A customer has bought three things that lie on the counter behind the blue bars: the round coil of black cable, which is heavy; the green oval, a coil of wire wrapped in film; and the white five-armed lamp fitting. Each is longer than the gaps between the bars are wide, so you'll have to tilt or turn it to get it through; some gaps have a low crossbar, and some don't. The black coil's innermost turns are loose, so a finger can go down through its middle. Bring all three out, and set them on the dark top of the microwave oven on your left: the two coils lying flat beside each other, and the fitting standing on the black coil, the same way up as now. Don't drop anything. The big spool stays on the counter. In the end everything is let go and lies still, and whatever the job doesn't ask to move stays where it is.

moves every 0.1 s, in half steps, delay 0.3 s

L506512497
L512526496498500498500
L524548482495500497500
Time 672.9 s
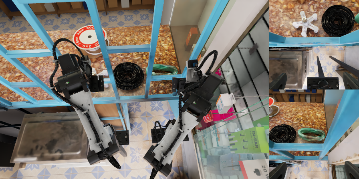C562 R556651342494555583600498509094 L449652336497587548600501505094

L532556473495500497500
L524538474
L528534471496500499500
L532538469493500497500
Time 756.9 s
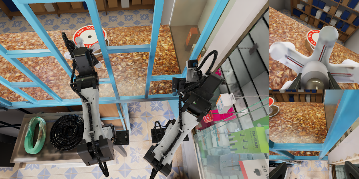C562 R556652342494555583600498509094 L435643374463535586583471547040

L517376463571506473490
L513386466568504467490
L508398472563504462490
L505408477558504459490
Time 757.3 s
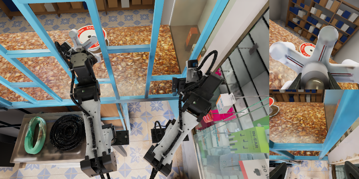C562 R556652342494555583600498509094 L437629367463514592580455539040

L501416480554504455490
L501420480552504454490
L499422478549504452490
L497422478547506450490
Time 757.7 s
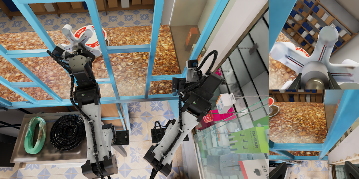C562 R556652342494555583600498509094 L436622365462503593566431529040

L497422478545506449490
L501426480541508447490
L508442485532514447490
L508456487524516446490
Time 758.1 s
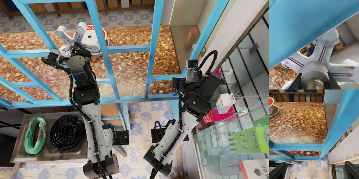C562 R556652342494555583600498509094 L434621364460501592548415522040

L512466488518520445490
L521470489516524445490
L526472486512530448490
L530472485511534450490
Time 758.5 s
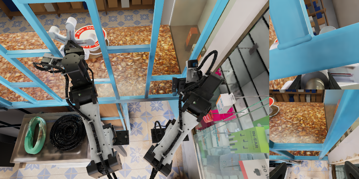C562 R556652342494555583600498509094 L432617363459502591523404513040

L532470481510538456490
L539470480508544462490
L543474477508546471490
L549474476506550475490
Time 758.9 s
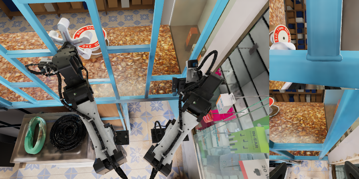C562 R556652342494555583600498509094 L430618361466511593497401511039

L551480476505552481490
L549484474504552485490
L548494472505554491490
L548500472503556495490
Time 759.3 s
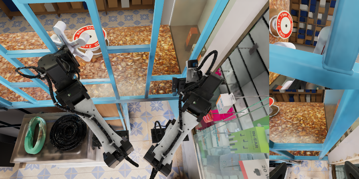C562 R556652342494555583600498509094 L430619358481517597480403513039

L548508470506556499490
L548512466508556501490
L553518462510550502490
L557522459510544502490
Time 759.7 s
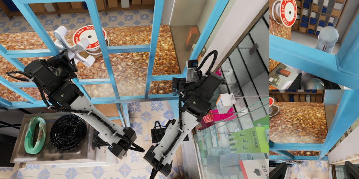C562 R556652342494555583600498509094 L431622354500520598473406519039

L573526459507538505490
L584528457503532506490
L588534454493524507490
L588536452485518508490
